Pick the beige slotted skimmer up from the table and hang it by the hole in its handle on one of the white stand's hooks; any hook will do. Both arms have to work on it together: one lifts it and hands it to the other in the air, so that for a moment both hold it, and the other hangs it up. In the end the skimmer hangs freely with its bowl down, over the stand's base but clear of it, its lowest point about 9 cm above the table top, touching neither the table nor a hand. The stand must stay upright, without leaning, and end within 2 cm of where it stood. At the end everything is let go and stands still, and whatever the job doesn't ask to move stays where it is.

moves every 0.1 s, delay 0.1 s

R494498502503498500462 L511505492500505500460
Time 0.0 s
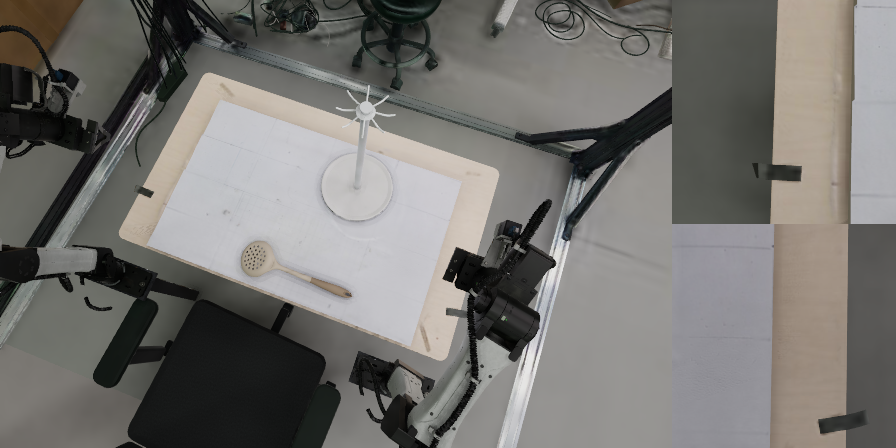C575 R572697283518588545593499464094 L361701360515589543594500467094

R488495504507497500462 L522511485500509500460
R483493506510496499481 L532515478500513500478
R478487508514494499500 L534510475503514499500
R476483510517494499500 L533507476505514498500
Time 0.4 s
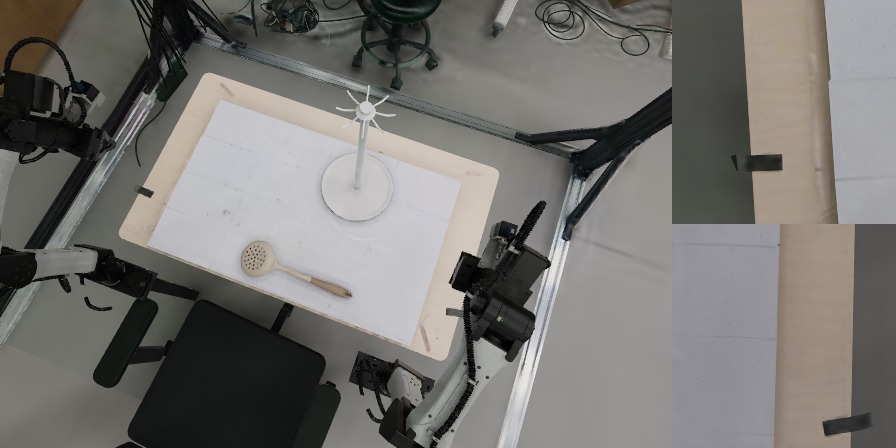C575 R570699283517587547594500466057 L369707355519591537590499456053

R482485509514495499500 L523503484505509498500
R482486510514495500500 L523504485504509498500
R481486512515495500500 L527507484504509498500
R478486512516494500500 L533510478503512498500
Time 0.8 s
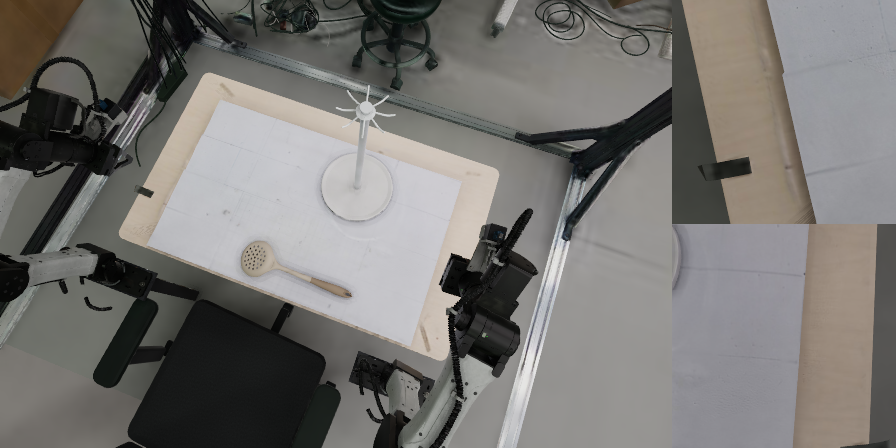C575 R564696285516581556596502470057 L378710349524591535583500444053

R481485510514495500500 L524505483504509498500
R482483510515495500500 L523504485504508497500
R481483511515495500500 L526506484504509497500
R478484512516494500500 L532510479503511497500
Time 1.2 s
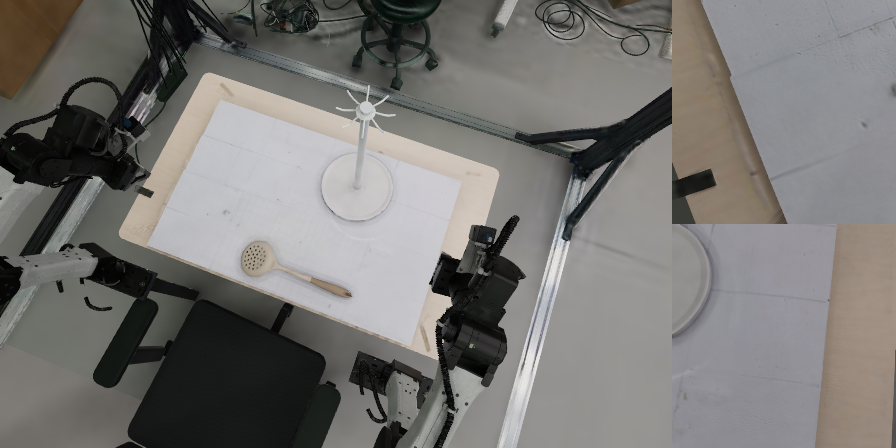C575 R559695287513575564597504475057 L387715342529591531574500432053

R482483510515495500500 L525506485503508497500
R483482510515496500500 L524505486503508497500
R482482511516495500500 L527506485504509497500
R478482511517494500500 L532510480503512497500
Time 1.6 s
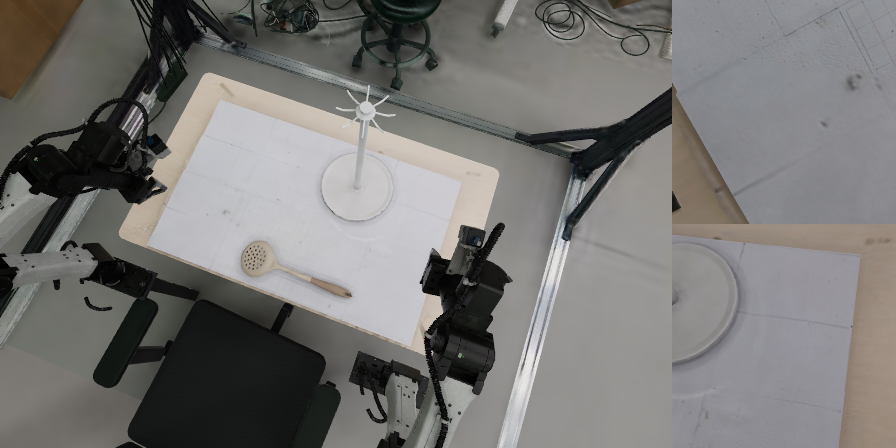C575 R554693288510569572598506480057 L396719336533591527564500423053

R484483509515496500500 L525507485503508497500
R484480509515496500500 L525506487502507497500
R484480510516496499500 L529509486502509497500
R481480510517495499500 L535514481501512498500
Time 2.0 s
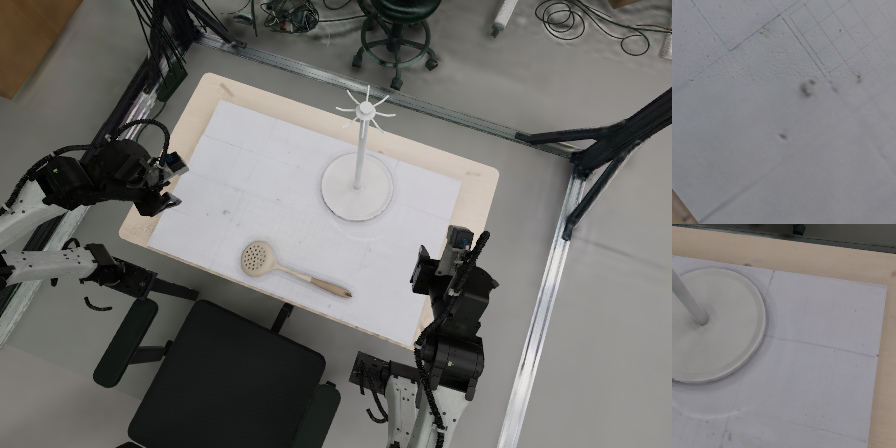C575 R548692290506561579599508486057 L405722329537590523553500415053

R486481508515497499500 L527513487501509498500
R487478508516498499500 L528512487501509498500
R487478509516498499500 L531511485501510497500
R484479509517497499500 L537514479501513498500
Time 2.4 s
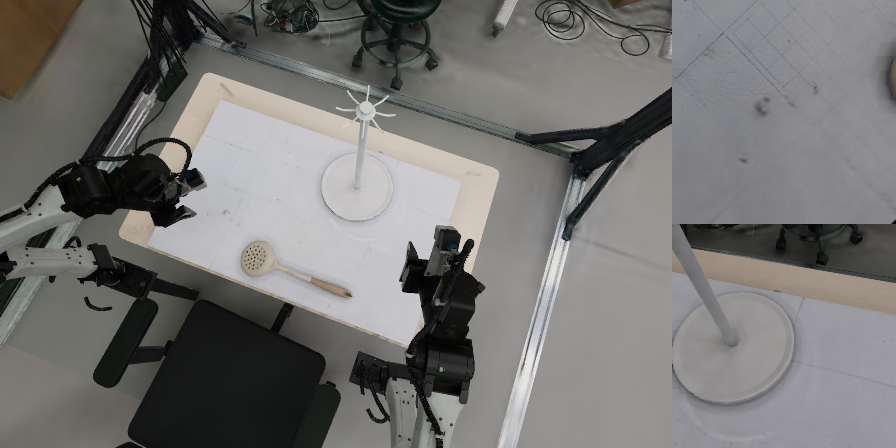C575 R542690292501554584599509494057 L414727323540590518541500409053

R489479508515499499500 L529512484501510498500
R489478508516499499500 L529512485501510498500
R488477508517499499500 L531512484501511497500
R485477508519498499500 L537515478501514498500
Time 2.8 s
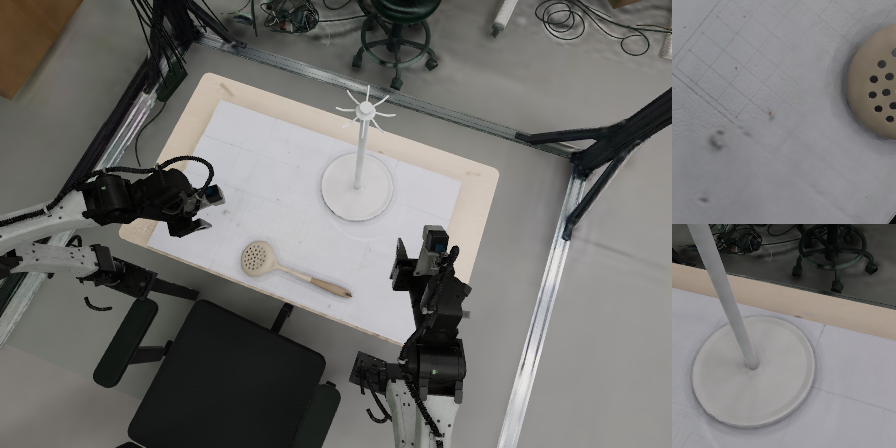C575 R537689294497546589600509499057 L423731318542590513530500405053

R490477506517499500500 L530512483501512498500
R490475506517499500500 L530511483501513498500
R489473507518499500500 L533509481501514497500
R484474507519497500500 L539512475500517497500
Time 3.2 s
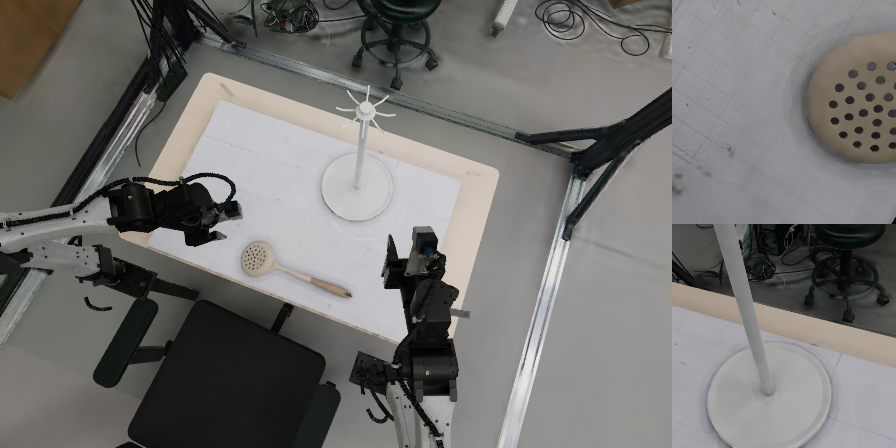C575 R532688296493537593600508504057 L431737312542590509519501402053

R489476505516498500500 L534506480500514496500
R489474505517499500500 L537501480499515494500
R488472505518498500500 L540498478499516493500
R484473505519497500500 L546502472499519493500
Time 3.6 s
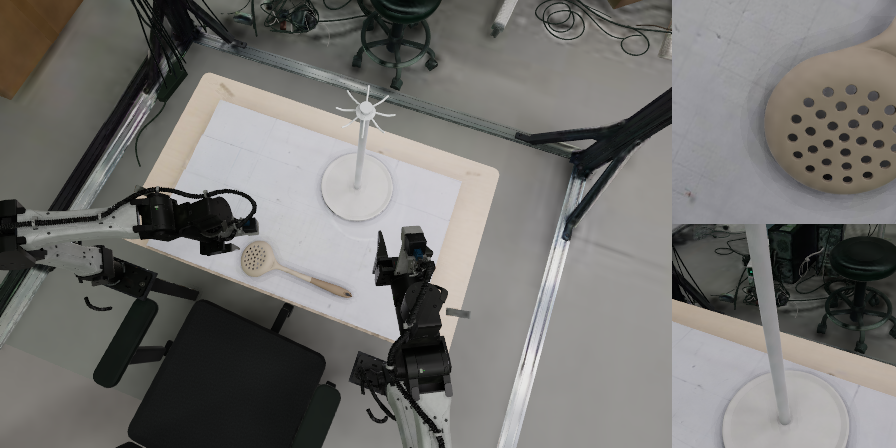C575 R527686298489528595599507510057 L439743307541591504507501400053

R490474504517499501500 L537502476498516494500
R489473504518499501500 L536502476498516495500
R488472503519498500500 L538502475498517495500
R485472503519497500500 L543503471498519494500
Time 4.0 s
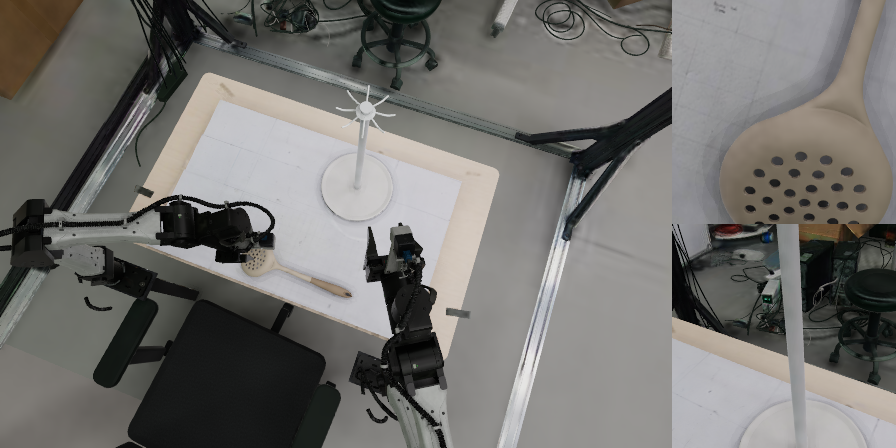C575 R522684300485519597599506514057 L449747301541591499494501400053

R489472502518498500500 L535503474498516495500
R491472501517499500500 L530502477497515496500
R493475501516499500500 L527499480497513496500
R493478501514499499500 L527499480497513496500
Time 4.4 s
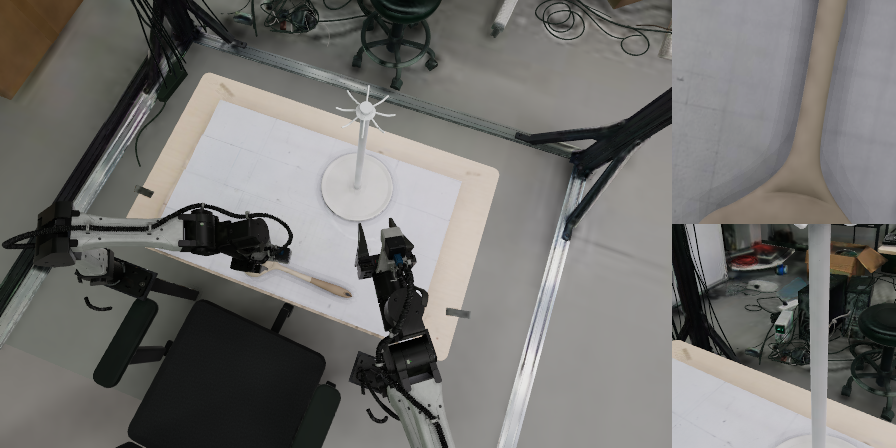C575 R517682301481509598598505519057 L458751296541591493481501402053

R494480501513499499500 L522500480497512496500
R495481501511499499500 L519499482497511496500
R495484501510500499500 L517498484498509497500
R496485501509500499500 L517497486498508497500
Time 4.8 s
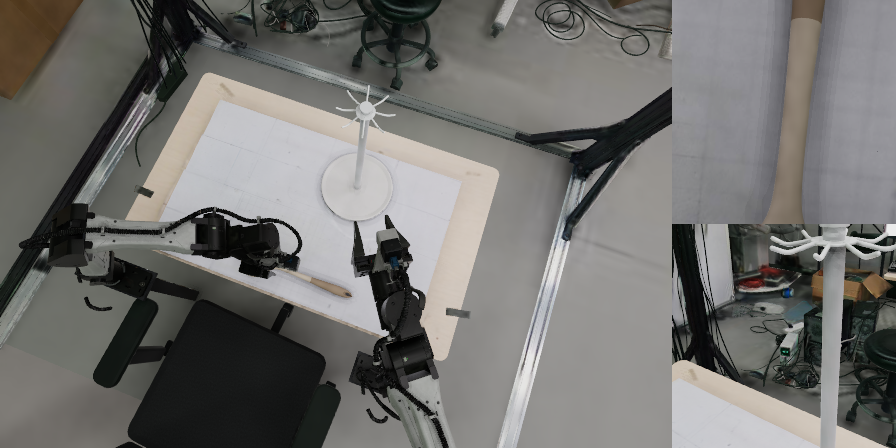C575 R515679302479502598598504521057 L462753293541591490474501403053

R496487500508500499500 L516497486497508497500
R497487500508500499500 L514498486497508497500
R496488500508500499500 L513499486497508498500
R497489500507500500500 L512498487497507498500
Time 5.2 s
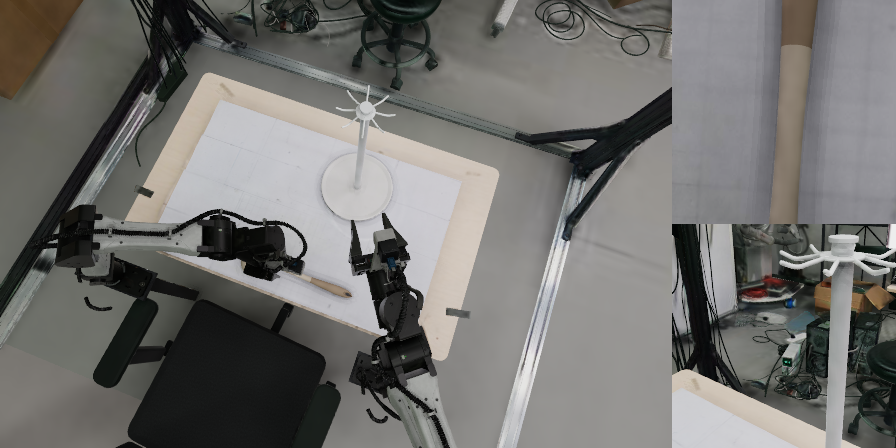C575 R514678302478499597597503522057 L465754291541590488470501405053

R499490500506500500500 L510497488497506497500
R500489499506501500500 L507496489497505498500
R500490499505501500500 L507496490497505498500
R500491499505501499500 L507496490497505498500
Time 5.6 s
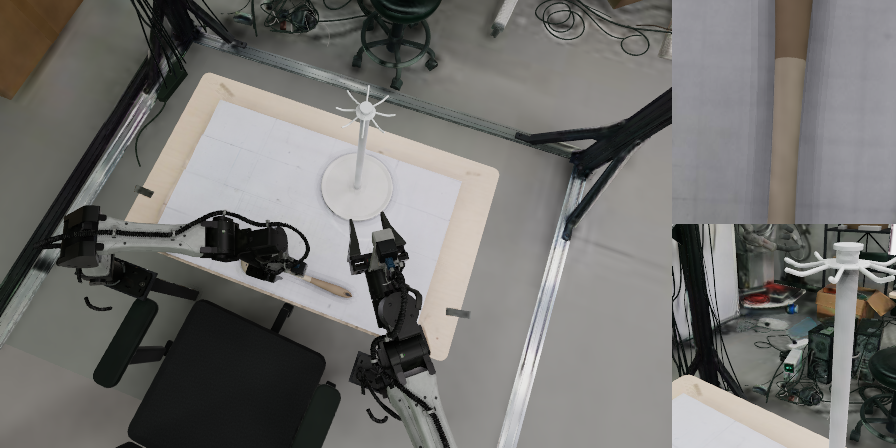C575 R513677303477497597597502523057 L466754290541590488469502405053

R500493499504501499500 L507496490497505498500
R500495499 L505497492498504498500
R501497499 L502498494498503499500
L502499497
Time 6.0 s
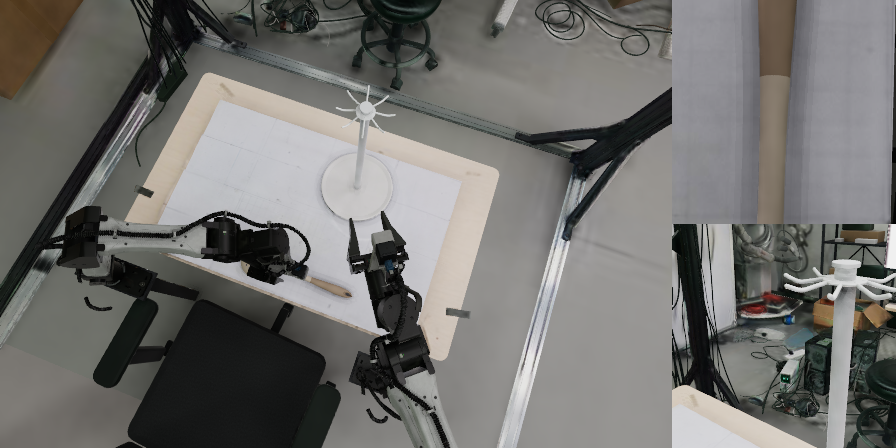C575 R513676303478493597597501522057 L468753288542589485466500406053

hold
hold
hold
hold
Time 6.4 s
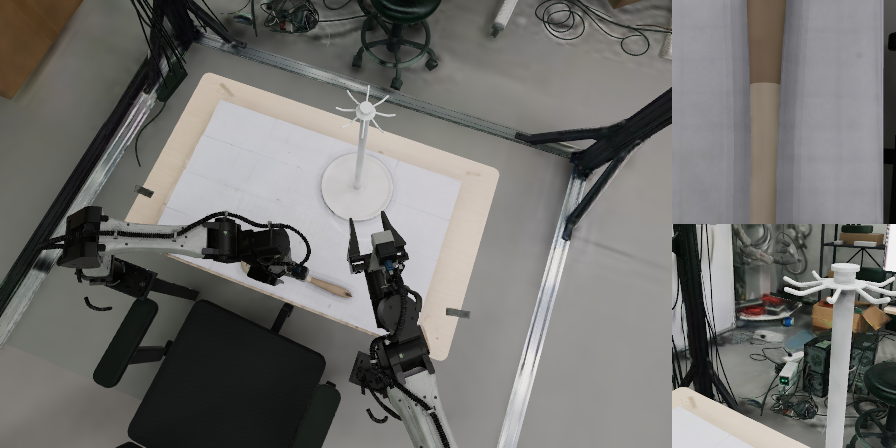C575 R513675303478493597598501522057 L468753288542589483464499407053

hold
R498498497504495502500 L504505502
R496496495509490504500 L509509502
R493493493513485506500 L512514502
R490486490517481508500 L512516502
R486479487519478510500 L511516502
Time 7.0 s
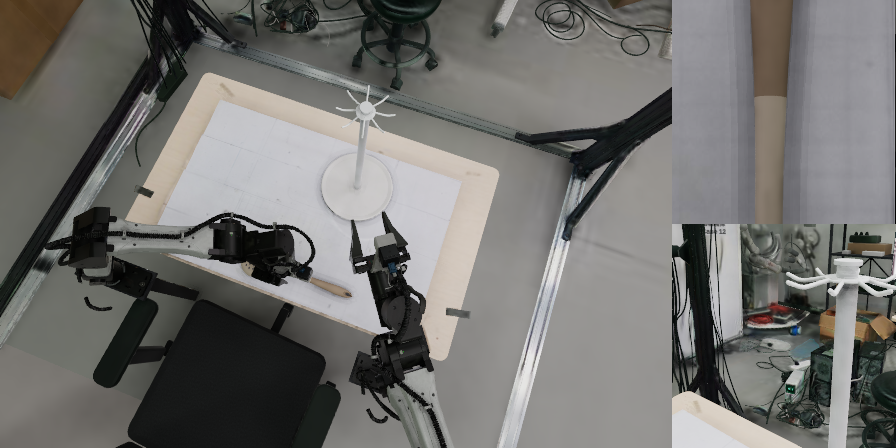C575 R514678303474488596596501527057 L470756288542589483464499407053

R484476485520477510500 L511515503
R483476484520476510500 L510515503
R484479486518477509500 L508515502
R487484488514481506500 L506511502
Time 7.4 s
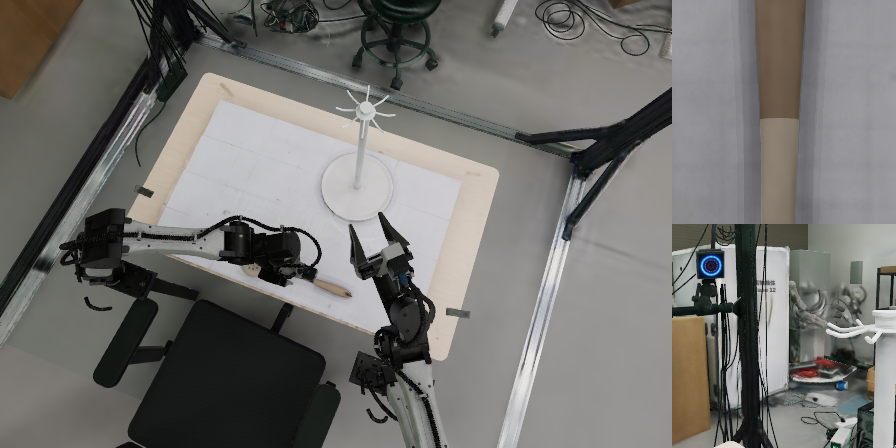C575 R512675301461469587591503542057 L473762288542589483464499407053

R488484487512483505500 L503510502500501499500
R490486488511485505500 L501510502
R491491490509486505500 L500512502
R493495493507487504500 L498515502
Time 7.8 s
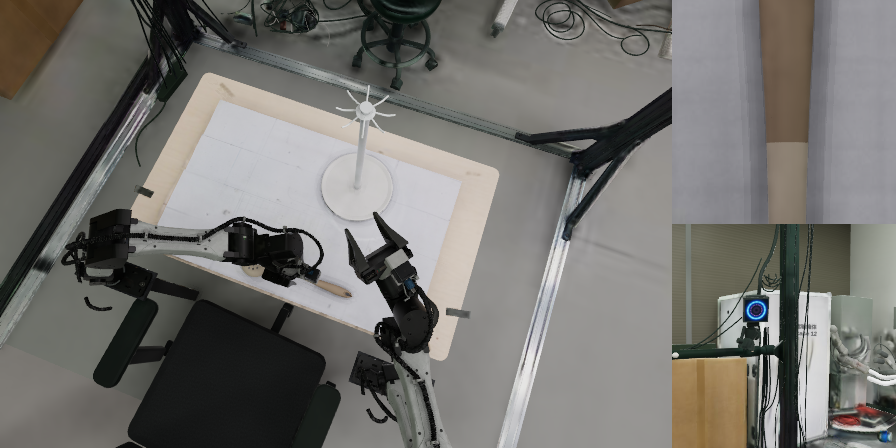C575 R510671299452457576584501554057 L475764288543588483463500407053

R493495492509485505500 L497516501
R492493491511483506500 L495517501
R493496491509485505500 L494516501
R494495490506489503500 L492515502
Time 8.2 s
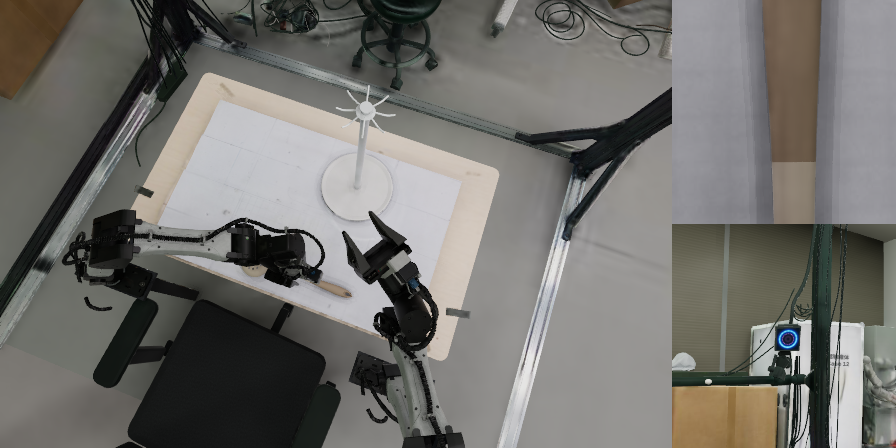C575 R508671298446448566578500563057 L477765288545588483463501407053

R497494490504493501500 L491513501500500503500
R498498495501495500500 L490512501500500503500
R498502500498496500500 L490512501500500504500
R498505503496497500500 L490511502500499504500
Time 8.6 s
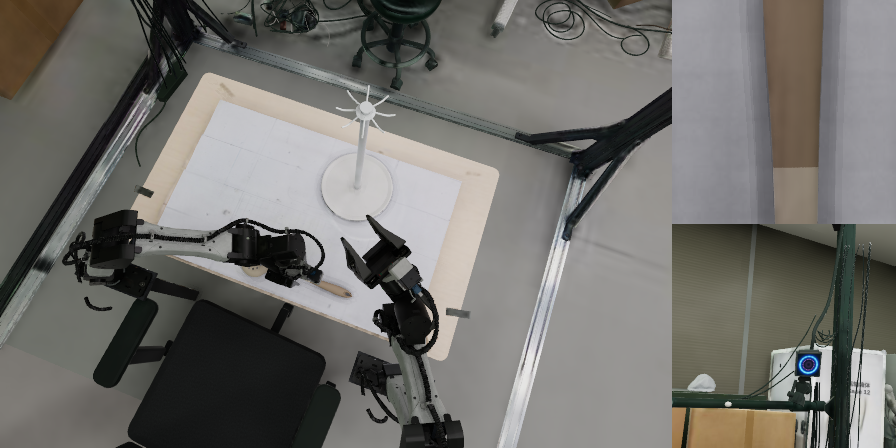C575 R508668295443442559574496567057 L477766288545588483463501407053

R499506505496497500500 L492509501500499503500
R500505505496498500500 L494507500
R500504505497499500500 L497503501
R499502502
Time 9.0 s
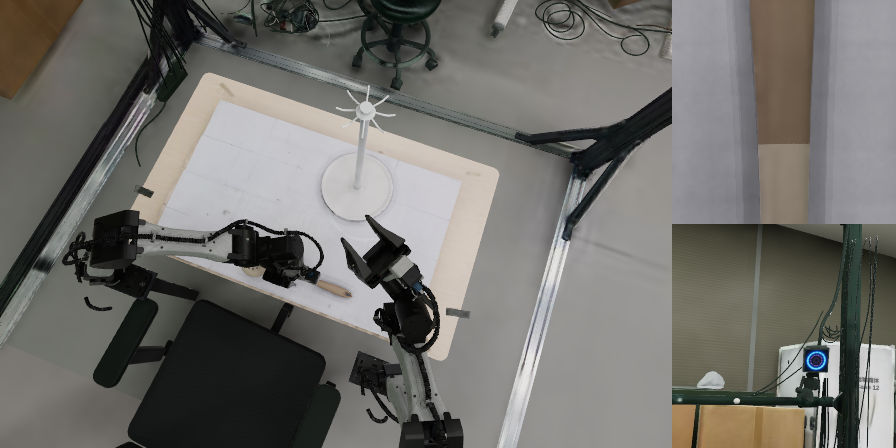C575 R507669295442443558572497569057 L474769288542589482463499407053

R500501502
R500501502
R500501502
R500501502
R500501502 L500499500500500500460
L500499501500500500460
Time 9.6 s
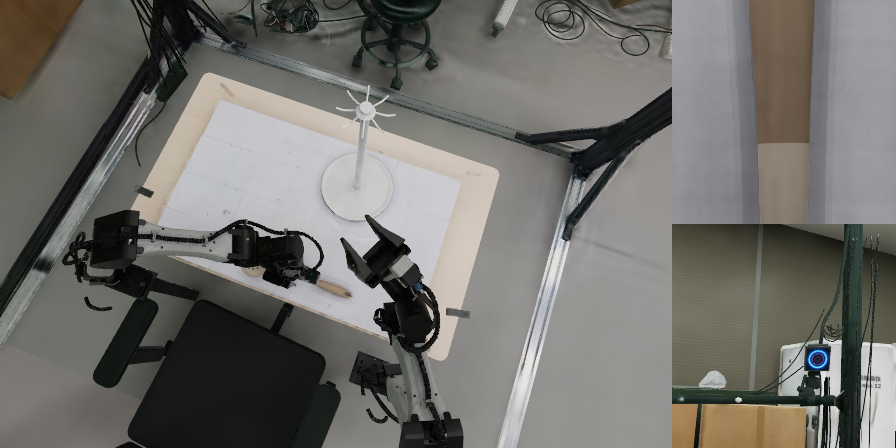C575 R507669295442444558572498569057 L474769288542589482463499407043

L500500501500500500467
L500500500500500500486
L500500501500500500487
L500500501500500500487
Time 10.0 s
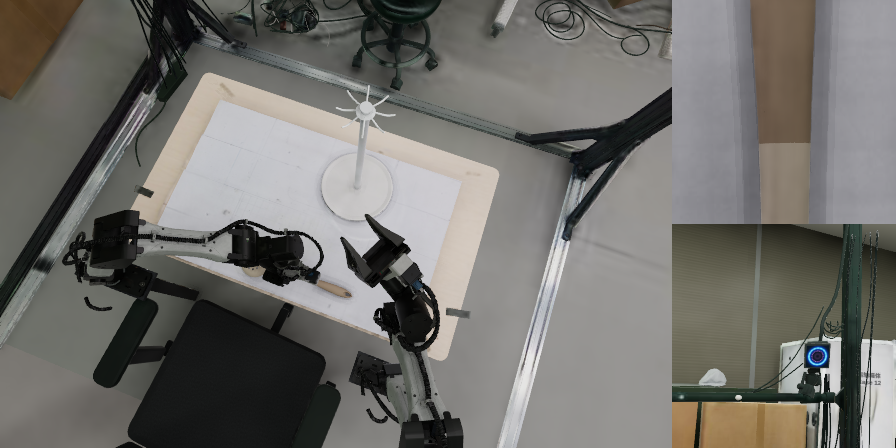C575 R507670296442444559572498569057 L474769288542589482463499407013

L500500500500500500487
L495487501499500499490
L489474502499501498490
L484456505494503492490
L479438508489506485490
L483423512486508479490
L492414514485510473490
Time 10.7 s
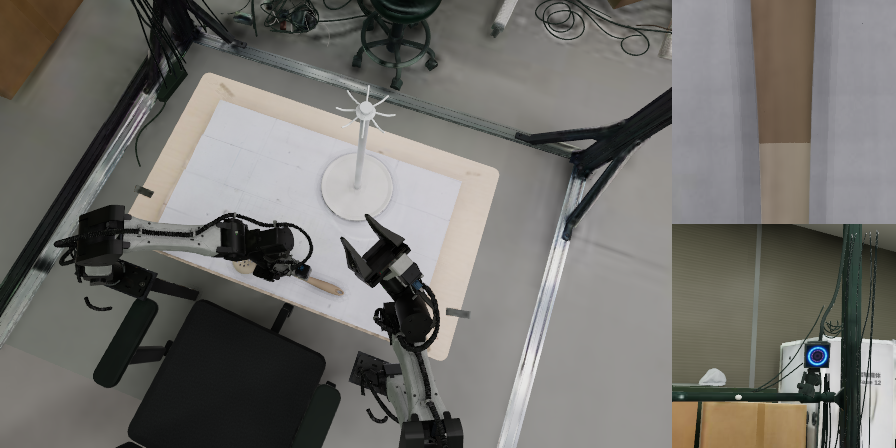C575 R507670296442444559572498569057 L468763290544587477462494407013

L500415513484513471490
L500420512484514471490
L502423514484515471490
L503421515484515470490
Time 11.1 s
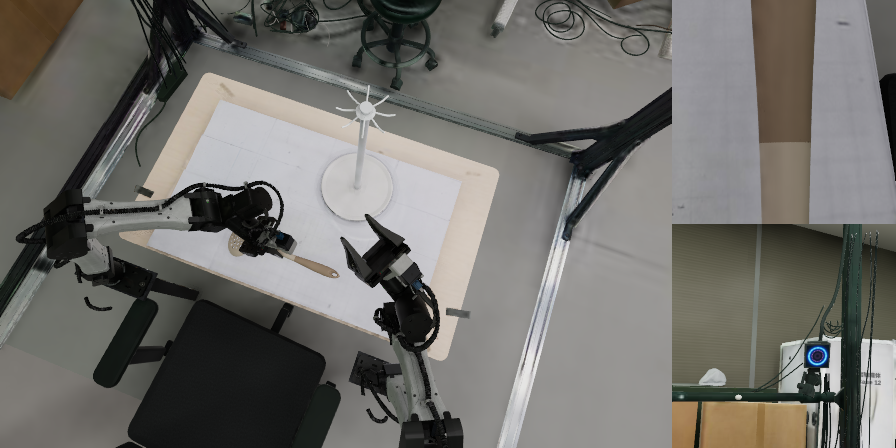C575 R507670296442444559572498569057 L466745299559571462457488410013

L508416516485516469490
L510426507490513473490
L512425508491514472490
L513432510489514474490
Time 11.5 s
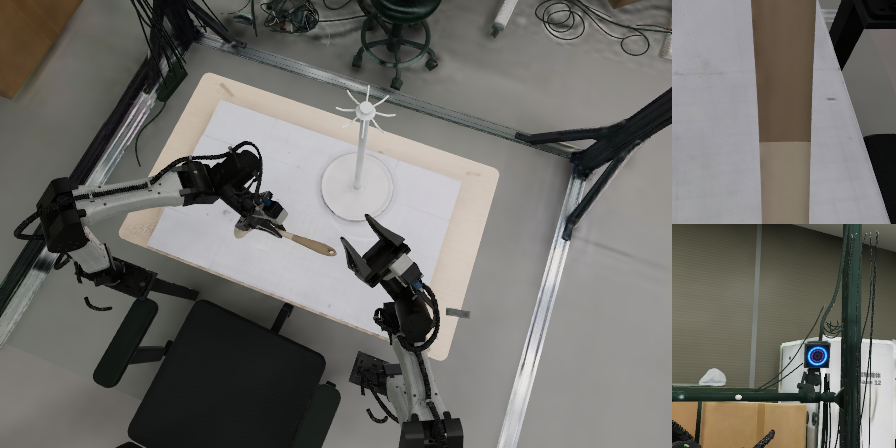C575 R507670296442444559572498569057 L468730307569552449449486415013

L517428516486514472490
L523430522485513472490
L525432518484514473490
L530431509484515473490
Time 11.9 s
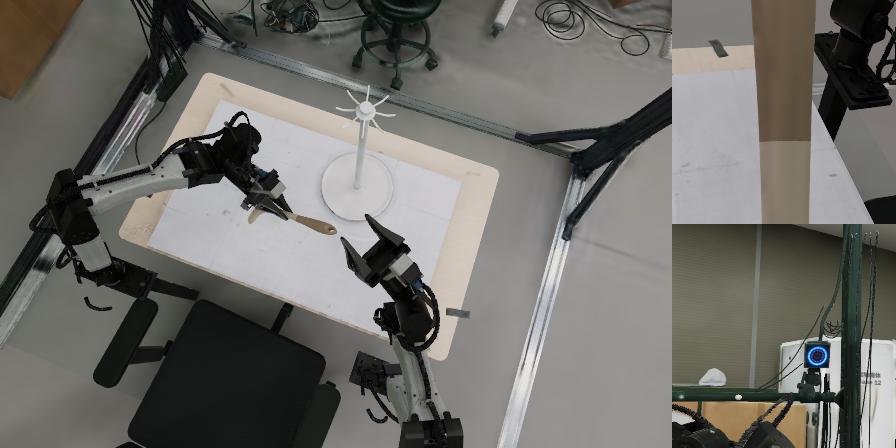C575 R507670296442444559572498569057 L475714314574528439439489421013

L533430502484515473490
L534430491485514473490
L535430481486514472490
L526437475490511477490
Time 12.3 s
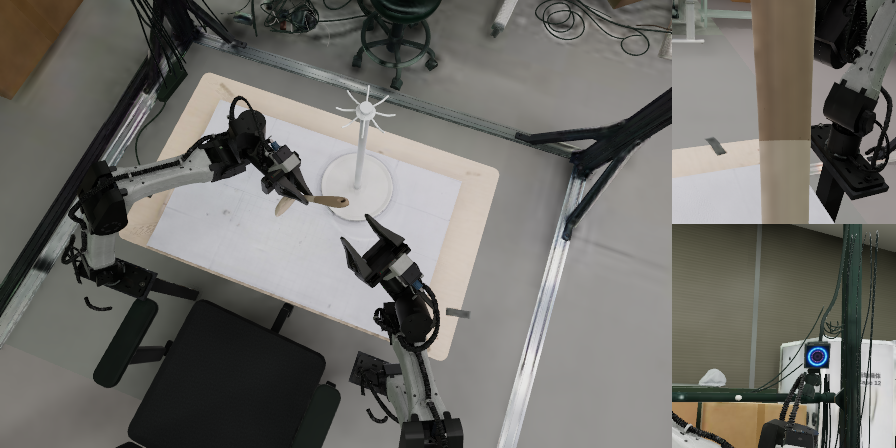C575 R507670296442444559572498569057 L487703319572502431431489428013

L517446471494509481490
L506456474497506487490
L501464484499502491490
L502471490499500493490
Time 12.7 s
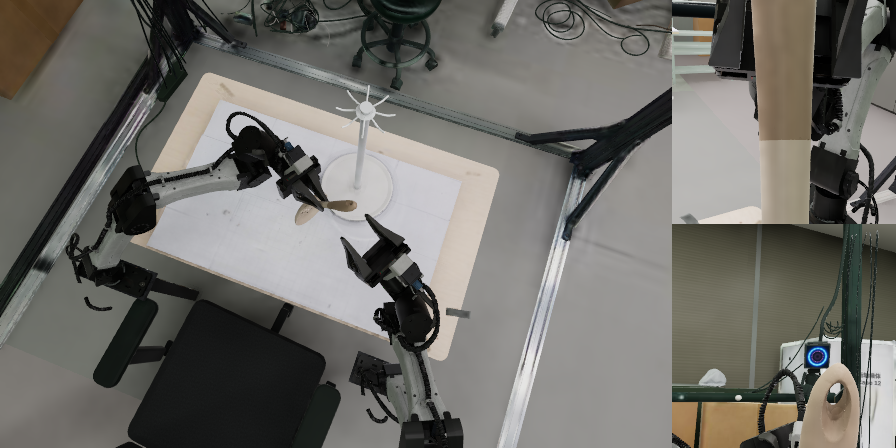C575 R507670296442444559572498569057 L494693311564488424423494436013

L505478493499499495490
L507482495499498496490
L508484494498498497490
L508487495498498498490
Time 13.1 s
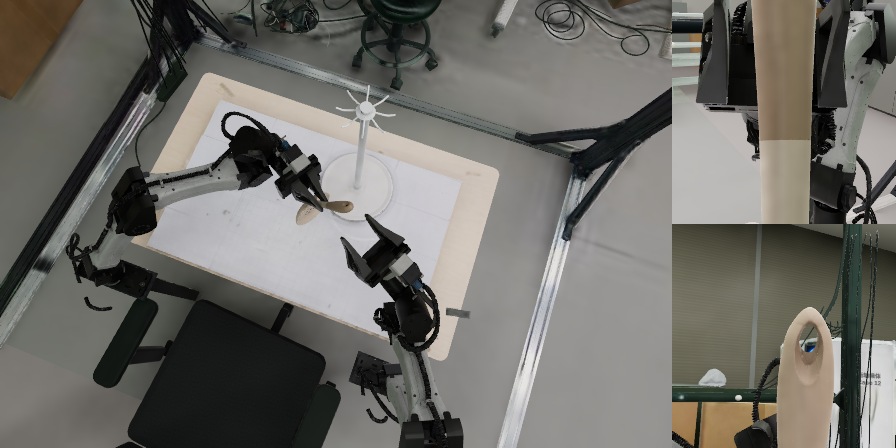C575 R507670296442444559572498569057 L494689310563486423422498437013

L508489497498498498490
L507490499497497499490
L506490500497497499490
L506490500497497499490
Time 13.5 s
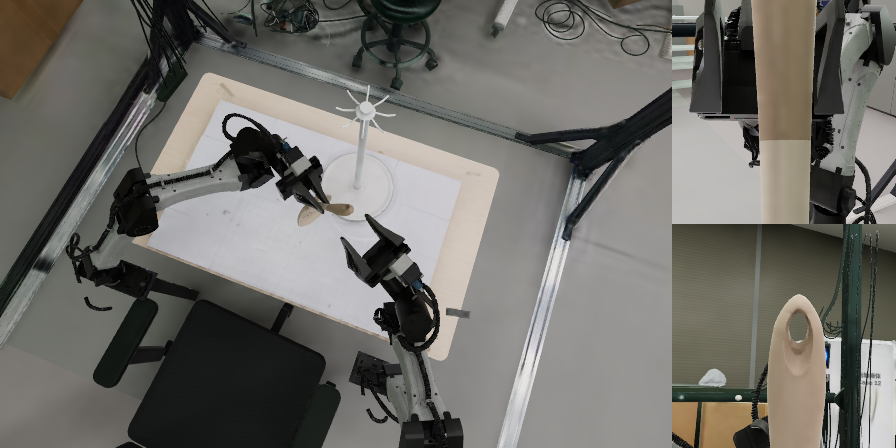C575 R507670296442444559572498569057 L495689309562486423422499438013

L506490500497497499490
L506491500498497499490
L505493500498497499490
L503496501
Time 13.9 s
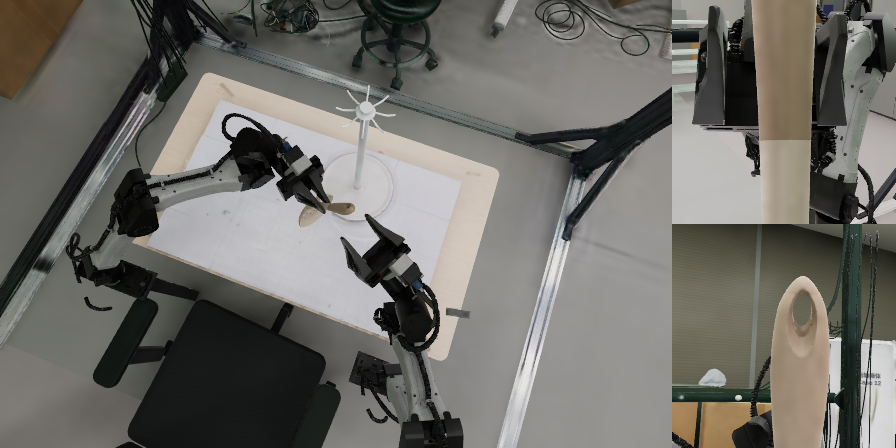C575 R507670296442444559572498569057 L496687309562485423422499437013

L502498502
hold
hold
hold
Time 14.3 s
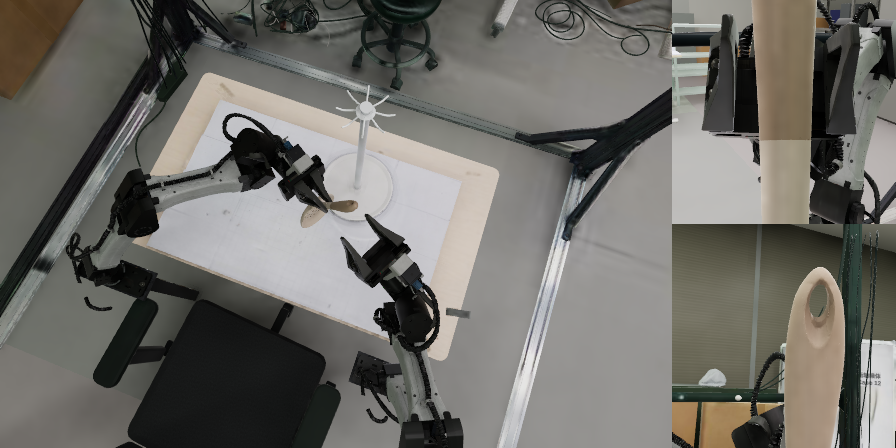C575 R507670296442444559572498569057 L497686309564484425424498436013

hold
R491491512499499501493
R483482525498498502493
R482482527497498502500
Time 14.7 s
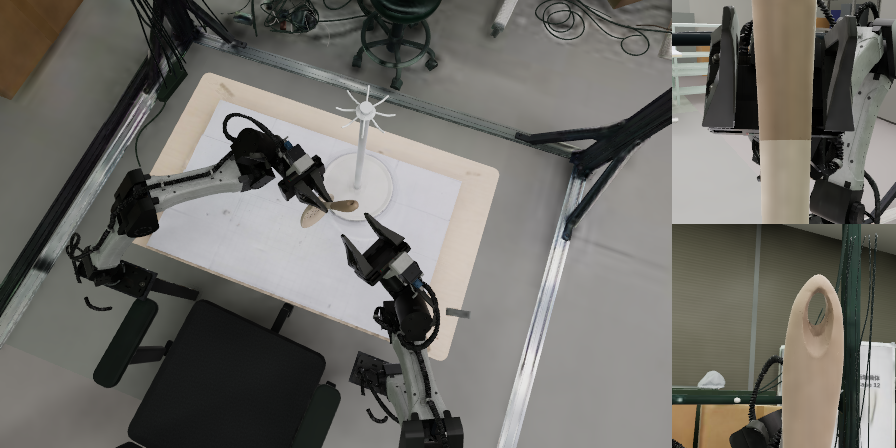C575 R506667297442443558572498570052 L497686309564484425424498435013

R486490524496499502500
R493500515495501501500
R496504509496501500500
R497505504497500499500
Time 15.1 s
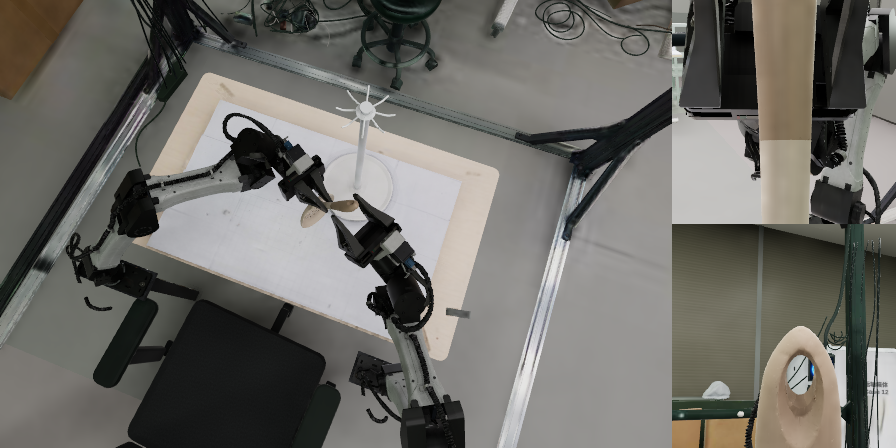C575 R503662304443442558571501571050 L497686309564484425424498435013

R498504502
R497504502
R497503502
R497503501
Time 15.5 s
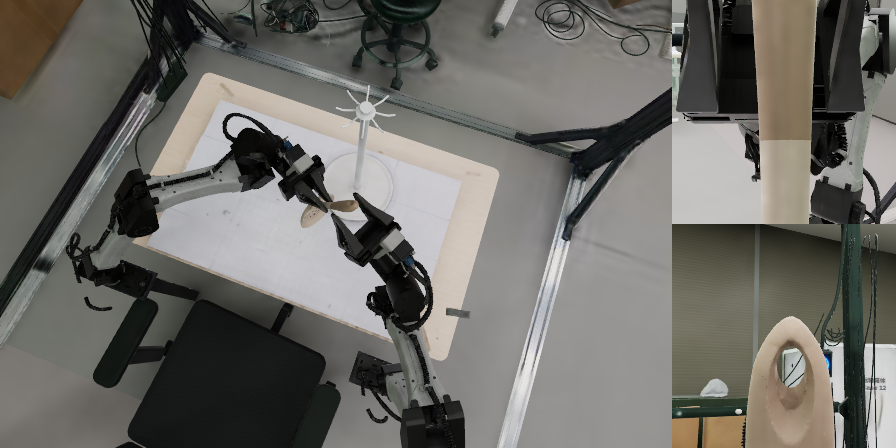C575 R503663304443443559571502570050 L497686309564484425424498435013

R498502501
R498501500
hold
hold
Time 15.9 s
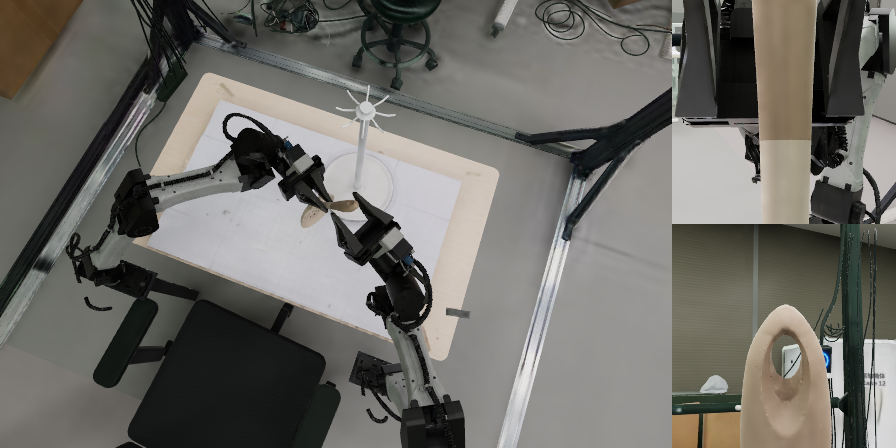C575 R502663305442444560571502570050 L497686309564484425424498435013

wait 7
R498500498500500500486
R498500497500500500486
R499500498500500500460
R501500499500501500463
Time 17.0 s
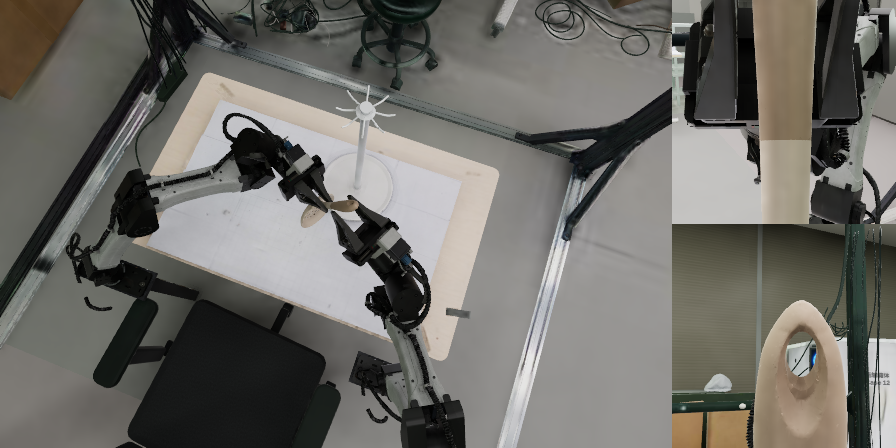C575 R501664304442444559570502571030 L497686309564484425424498436013

R501500498500501500478
R501500498500501500478
R501500498500501500478
hold
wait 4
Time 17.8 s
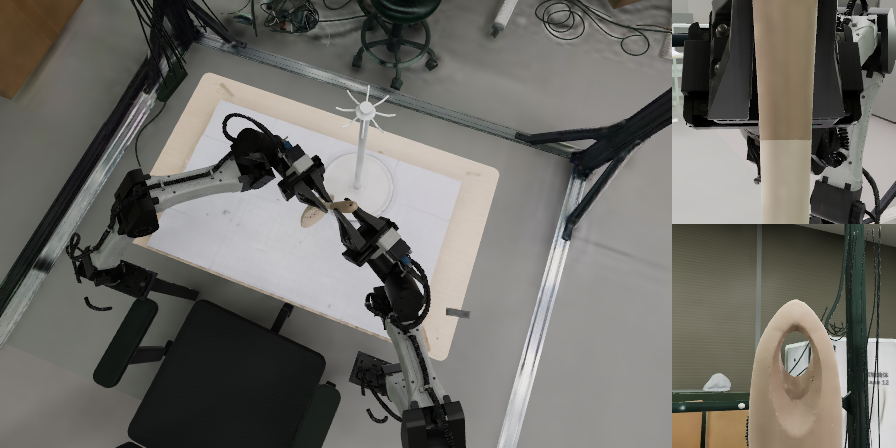C575 R501663304442444559570501571023 L497686309564484425423498436013

hold
hold
hold
hold
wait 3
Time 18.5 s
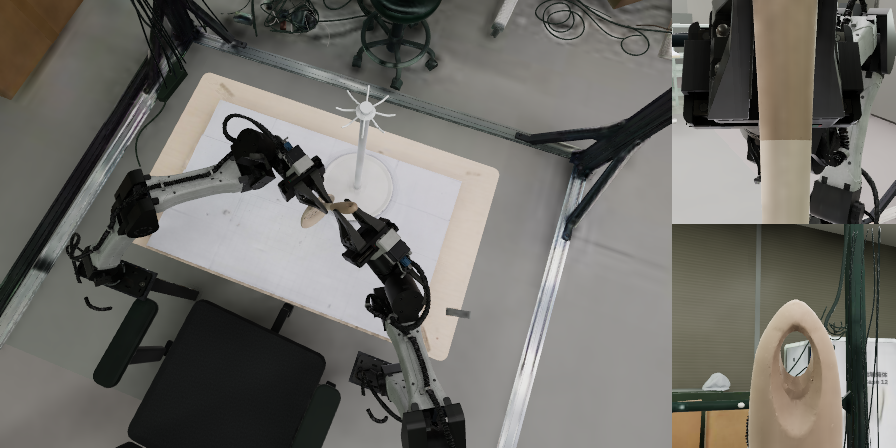C575 R501663304442444559571501571023 L497686308563484424423498436013

L500501500500500500537
L500501500500500500537
L500501500500500500527
R501496500
R501496500
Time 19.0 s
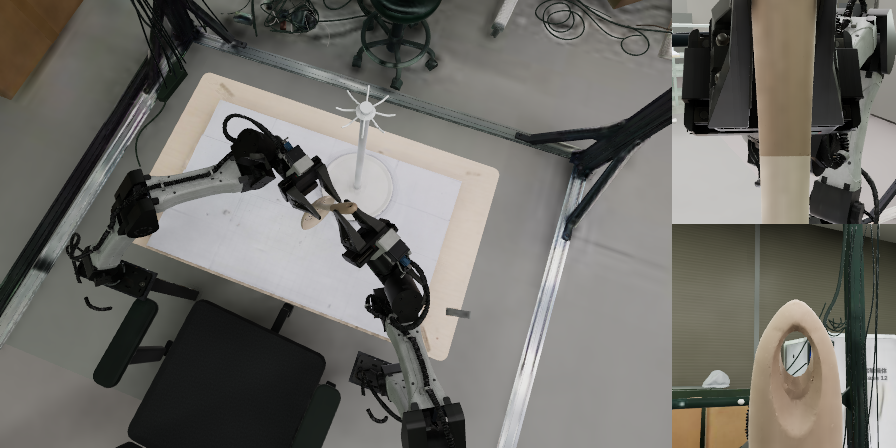C575 R501665304442445560571502571023 L497686308563484424423498436049

R501496500
R507497495499504500490 L496500504
R513498490497508499490 L492500509
R522505492493515498490 L487500516
R529514498491520497490 L482501523
R530526518487523496490 L478501526
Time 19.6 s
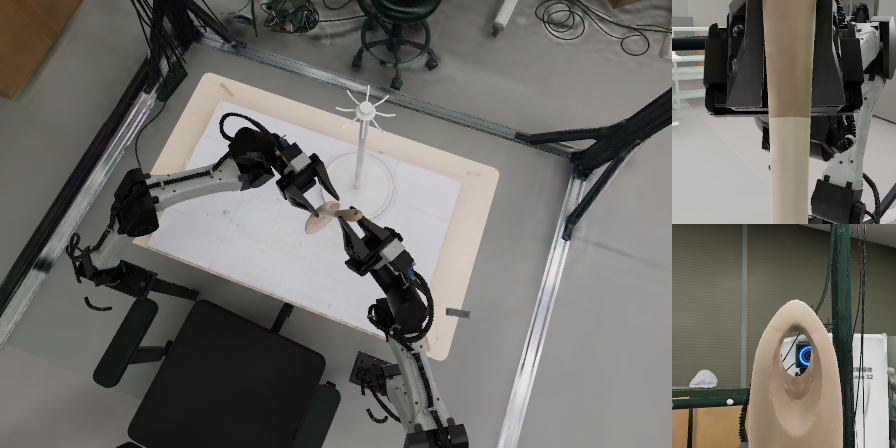C575 R504663300446446564576502566023 L495686311564483425423499436049

R526536535483525495490 L477500525
R520538544482525495490 L476499522
R517535545483526494490 L476499520500502502500
R513529546484526494490 L483502513499502503500
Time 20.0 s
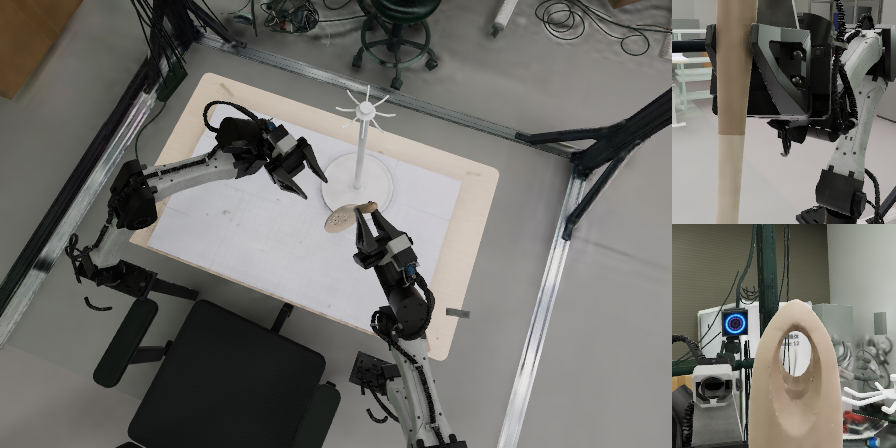C575 R512671307462457582589507545023 L489684319564482425424500435049

R511519544487525494490 L490505507499502503500
R510510541489526494490 L496507502498502504500
R510506538491524494490 L499509500498502504500
R508502528494519496490 L501509502498501504500
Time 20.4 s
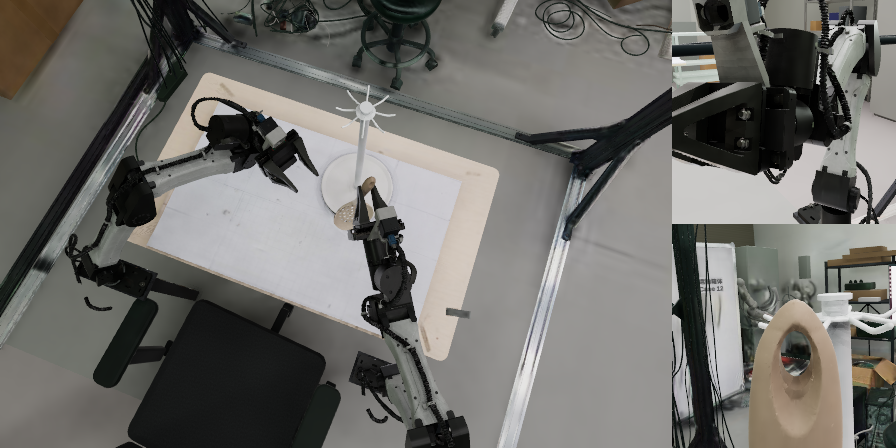C575 R513680321481474595597507522023 L485683321563482425424502436049

R507500524495516496490 L502510502498501504500
R504498521496514497490 L503510503498500504500
R501495520497512497490 L503510503498500503500
R500496517497510498490 L503509503499500503500
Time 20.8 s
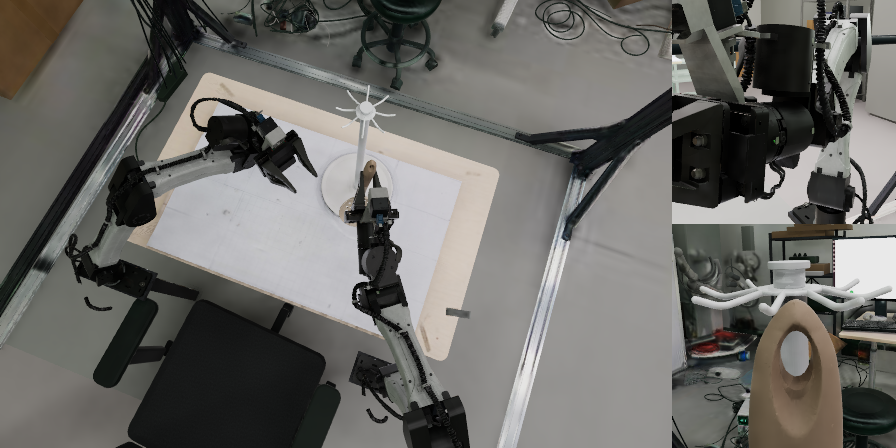C575 R515682328496483598600504505023 L485683321563483424423501436049

R500496514498508498490 L503508503
R499495512499507498490 L502505502
R498493512499505498490 L501502502
R496493512499505499490 L501501502
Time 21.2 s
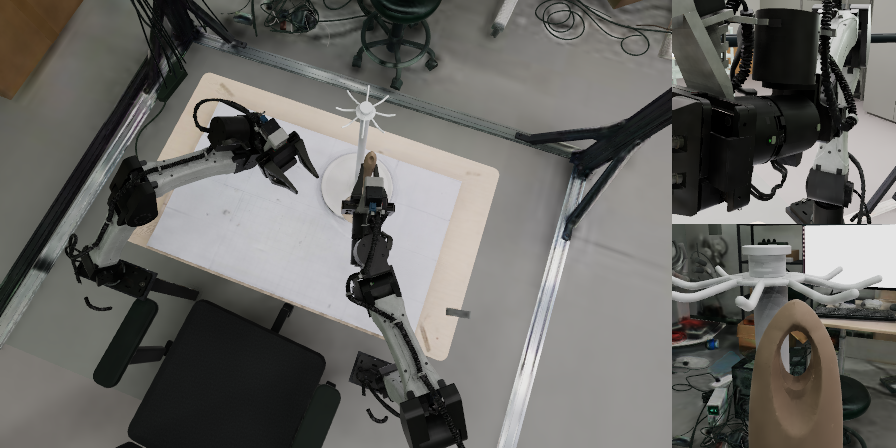C575 R516683332505487599600502495023 L485685321563483424423499437049

R496492512499504499490 L501501502
R495493510500503499490
R496494508
R495494505
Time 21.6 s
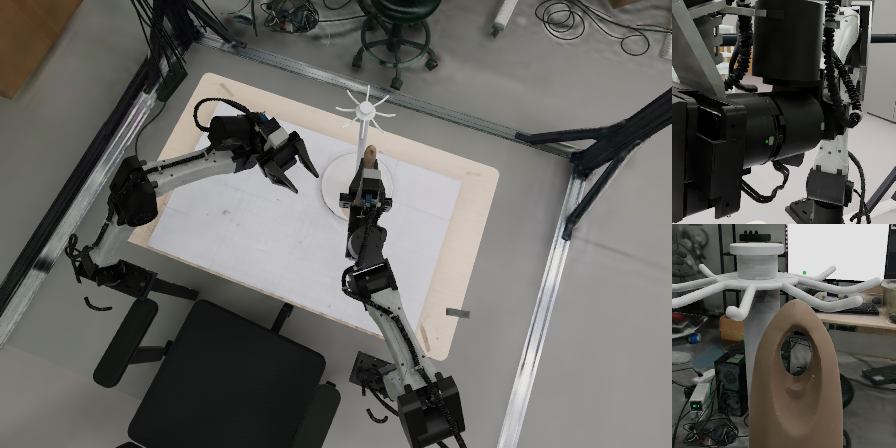C575 R516683335511489599599501489023 L485685321563484424423498436049

R494493504
R494492504
R494491504
R495492503
